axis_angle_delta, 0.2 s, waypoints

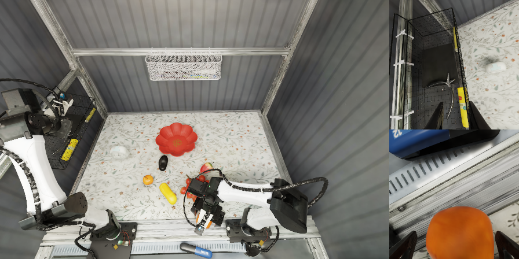R 33 -112 44, -31 15 -94, 47 88 -1, 95. L 305 431 409, 65 26 -71, -14 -88 -45, 27. Camera -129 -63 893, 63 -1 -78, -2 -100 -1

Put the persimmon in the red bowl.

right position: 0.2 0.4 -0.3; rotation: 0.29 -0.35 -0.89 1.6; gripper: 9.6
left position: 1.8 -3.9 -1.7; rotation: -0.55 0.54 -0.64 4.8; gripper: 2.8
